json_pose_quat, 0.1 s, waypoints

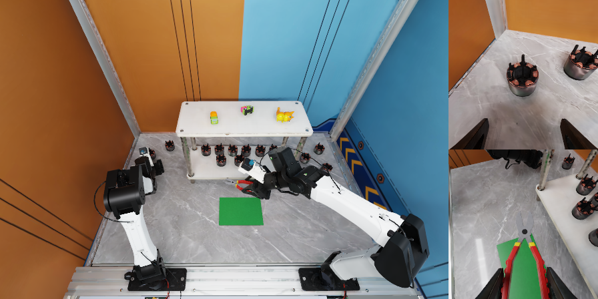R 264 -16 214, 24 71 -66, 95 -33 -1, 46. L 502 438 36, 86 24 -45, 27 -96 1, 79. Camera -133 65 874, 66 0 -76, 0 -100 0
{"right": {"position": [0.264, -0.016, 0.214], "rotation": [0.243, -0.742, -0.527, -0.335], "gripper": 0.046}, "left": {"position": [0.502, 0.438, 0.036], "rotation": [0.067, -0.843, -0.121, -0.520], "gripper": 0.079}}

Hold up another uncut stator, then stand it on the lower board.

{"right": {"position": [0.264, -0.016, 0.213], "rotation": [0.241, -0.744, -0.526, -0.333], "gripper": 0.045}, "left": {"position": [0.509, 0.440, 0.041], "rotation": [0.075, -0.840, -0.112, -0.525], "gripper": 0.080}}
